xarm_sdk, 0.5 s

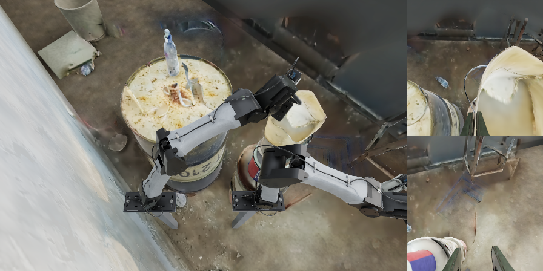R -5 -572 1062, 41 -62 -67, -87 -49 -8, 34. L 263 -262 1212, 59 -57 -58, -71 -70 -2, 6. Camera -195 -5 1842, 46 0 -89, -1 -100 -1
right.set_servo_cartesian([-5.4, -571.8, 1062.3, -173.6, -47.2, -65.2])
right.set_gripper_position(314)
left.set_servo_cartesian([262.8, -261.7, 1212.1, -177.5, -54.7, -47.3])
left.set_gripper_position(51)

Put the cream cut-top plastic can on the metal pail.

right.set_servo_cartesian([-5.3, -571.9, 1062.5, -173.5, -47.2, -65.3])
right.set_gripper_position(320)
left.set_servo_cartesian([265.3, -267.6, 1198.4, -176.9, -53.1, -47.8])
left.set_gripper_position(0)
